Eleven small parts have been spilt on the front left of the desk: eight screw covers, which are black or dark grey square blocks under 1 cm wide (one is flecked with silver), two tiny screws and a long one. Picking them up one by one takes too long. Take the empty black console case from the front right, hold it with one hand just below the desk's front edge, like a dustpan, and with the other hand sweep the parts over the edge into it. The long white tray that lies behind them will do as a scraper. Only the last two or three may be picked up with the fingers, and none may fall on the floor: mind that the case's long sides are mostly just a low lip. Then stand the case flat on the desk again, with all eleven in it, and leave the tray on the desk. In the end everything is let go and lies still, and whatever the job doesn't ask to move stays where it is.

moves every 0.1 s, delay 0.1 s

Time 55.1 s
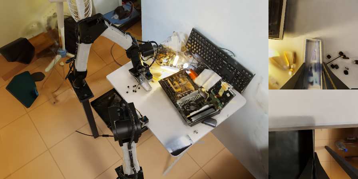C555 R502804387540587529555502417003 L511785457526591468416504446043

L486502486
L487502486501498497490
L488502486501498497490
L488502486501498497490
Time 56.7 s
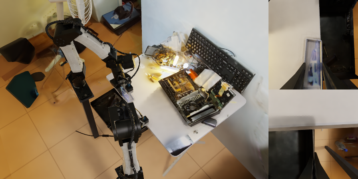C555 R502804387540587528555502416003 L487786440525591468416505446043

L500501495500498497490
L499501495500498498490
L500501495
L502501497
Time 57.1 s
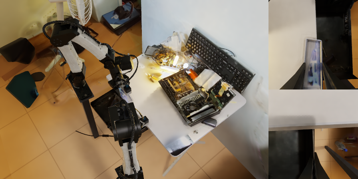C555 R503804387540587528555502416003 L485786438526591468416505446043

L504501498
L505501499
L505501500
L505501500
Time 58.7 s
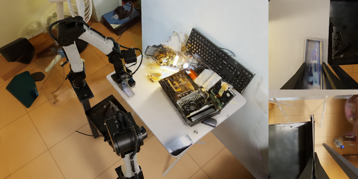C555 R498800373536587534557508418003 L490784451521593471419500441043

R510469481494503496498 L540487527499505490490
R510465481493502495498 L541488529499504490490
R511459487495501496498 L541489531499504490490
R513456492495501496498 L540489532499504491490
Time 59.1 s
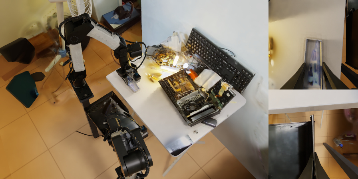C555 R499790370537587532556508417003 L496784459521593470418500442043

R514458492495501496498 L539490531499504491490
R527470495494500496498 L534493524499504491490
R538482497493499496498 L527496515499504491490
R540489499493498496498 L523498509499503492490
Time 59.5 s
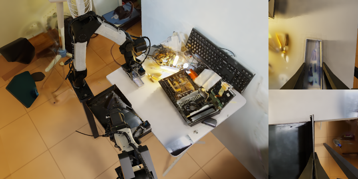C555 R507779370540586532551508415003 L502784465521593470418501443043

R537494500493495498498 L522498508499502492490
R534497502495493500498 L523498509499501491490
R531498506498493502498 L523499509500501491490
R532498505501493502498 L523500510500501491490
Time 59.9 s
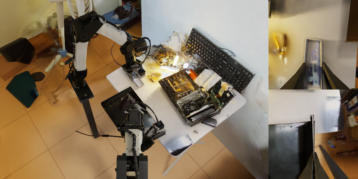C555 R522778367544587523547500412003 L502785465521592468417499444043

R531499502502492503498 L523500510501501491490
R529500500502493503498 L522501510501501491490
R529499499503493503498 L522501511502501491490
R529500499503492503498 L522501511502501492490
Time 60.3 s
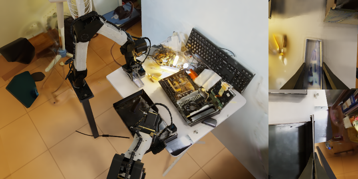C555 R534778362545587520545498411003 L502785464521592467417499444043

R528500498504493503498 L521500511502501492490
R529499498505492502498 L521500511502501492519
R530501499505492503498 L521500511502501492518
R526502502505492503498 L521500511502501492514
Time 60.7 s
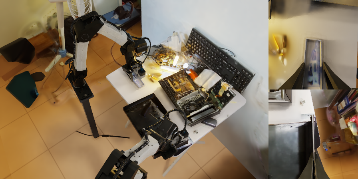C555 R546778355545587518541497409003 L502786464521592467417499444060

R523505506505490503498 L521497511502501491500
R522504510506489502498 L517497509502500493500
R519508513507490502498 L512484505501500495500
R515511512506491501498 L507471502501500496500
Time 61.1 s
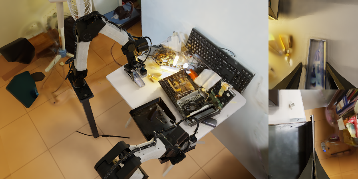C555 R553781351543588518542498409003 L506786467525591468417504445061

R509510514504492500498 L501459504
R503509512502493500498 L492450504
R499509510501494501498 L489452504
R498508507501495502498 L485451505
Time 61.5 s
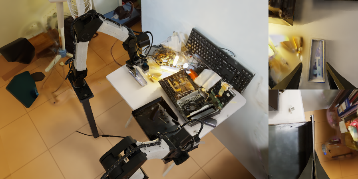C555 R555783353544587522544500410003 L509776470530591470417509444061

R498507506501495502498 L480453504498501503500
R497507505500496502498 L478455503497501503500
R497507505500496502526 L481465499497501502500
R497507505500496502526 L483476493497501502500
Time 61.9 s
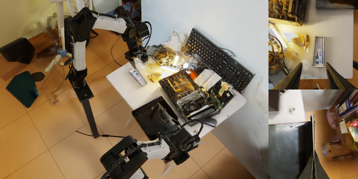C555 R556783354544587523544500410010 L508765475530591471418509444061

R496506504500496502518 L486485489497501502500
R494506502499496503500 L490486490
R494505500499497503500 L492486492
R494504500499498503500 L493486492
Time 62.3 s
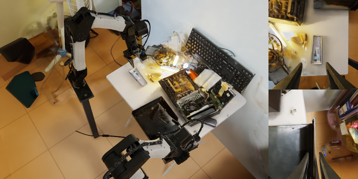C555 R556784355544587523547500412027 L506765474527591469417506444061

R495488499 L494487493
R496472499 L496491495
R497472499 L498496497
R501463501
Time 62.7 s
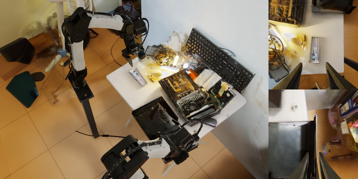C555 R556780355543587524548501412027 L504761472528591468417506444061

R498467498
R496468497
R497474497
R497478497
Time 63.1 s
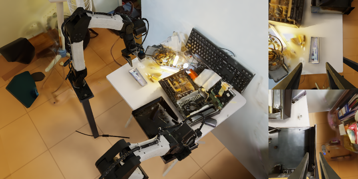C555 R556772356543587524548501412027 L504761472528591468417506444061

R496480496
R497478497
R499476498
R499478499
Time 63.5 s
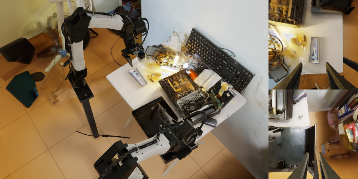C555 R556769355542588523548501412027 L504761472528591468417506444061

R499479498
R499480498
R499479498
R499481499
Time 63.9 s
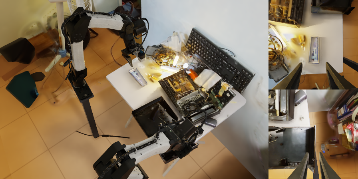C555 R555766355541588523548500412027 L504761472528591468417506444061

R499484499
R499486499
R500487499
R500487499
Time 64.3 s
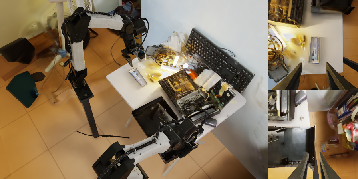C555 R555766355541588523548500412027 L504761472528591468417506444061

R501486499
R501488500
R500494499
R499499498
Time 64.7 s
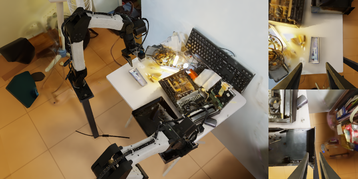C555 R556762355542587524548501412027 L504761472528591468417506444061

R499501498
hold
hold
hold
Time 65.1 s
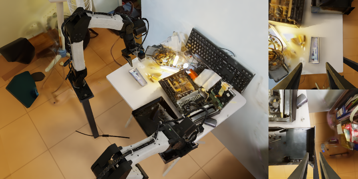C555 R555762355542588523548500412027 L504761472528591468417506444061

hold
hold
hold
hold
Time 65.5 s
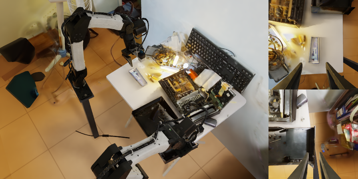C555 R555762355542588523548500412027 L504761472528591468417506444061

hold
hold
hold
hold
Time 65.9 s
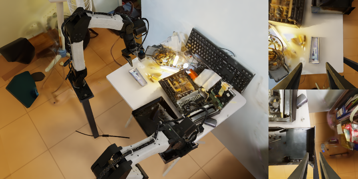C555 R555762355542588523548500412027 L504761472528591468417506444061

hold
hold
hold
hold
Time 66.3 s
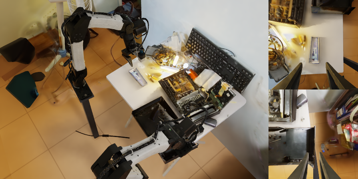C555 R555762355542588523548500412027 L504761472528591468417506444061

done
